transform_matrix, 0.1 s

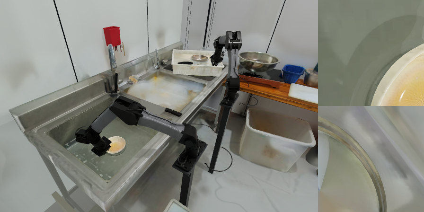R 270 -697 148, 13 -23 -96, -98 14 -16, 18. L 481 447 -87, 20 -36 -91, -1 -93 37, 13. Camera -193 848 707, 48 -68 -55, -82 -58 0
right matrix: -0.170 -0.977 0.130 0.270 -0.963 0.137 -0.233 -0.697 0.210 -0.165 -0.964 0.148; gripper: 0.018
left matrix: 0.980 -0.009 0.201 0.481 0.066 -0.930 -0.362 0.447 0.190 0.368 -0.910 -0.087; gripper: 0.013

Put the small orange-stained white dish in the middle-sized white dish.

right matrix: -0.167 -0.977 0.130 0.272 -0.964 0.133 -0.232 -0.700 0.209 -0.164 -0.964 0.147
left matrix: 0.980 -0.008 0.200 0.481 0.067 -0.930 -0.362 0.447 0.189 0.368 -0.910 -0.086; gripper: 0.001
